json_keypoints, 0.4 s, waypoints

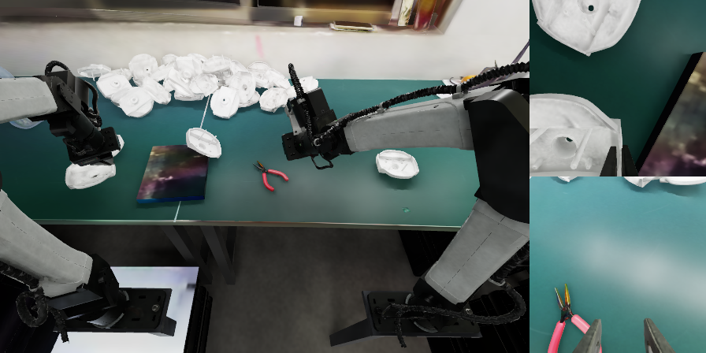R 396 -71 91, 65 23 -73, 34 -94 1, 37. L 332 417 91, 24 13 -96, 47 -88 0, 5. Camera -86 3 563, 62 1 -79, 1 -100 0
{"right": {"points": [319.0, -98.7, 178.3, 386.6, -44.2, 90.9, 406.2, -97.5, 91.2]}, "left": {"points": [302.7, 401.8, 206.7, 337.7, 406.0, 91.3, 326.2, 427.8, 91.2]}}

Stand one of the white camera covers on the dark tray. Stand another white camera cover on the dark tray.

{"right": {"points": [286.9, -246.5, 194.5, 362.2, -204.6, 106.1, 371.0, -262.1, 105.4]}, "left": {"points": [283.3, 339.8, 221.2, 316.2, 340.4, 105.4, 310.8, 359.7, 105.7]}}
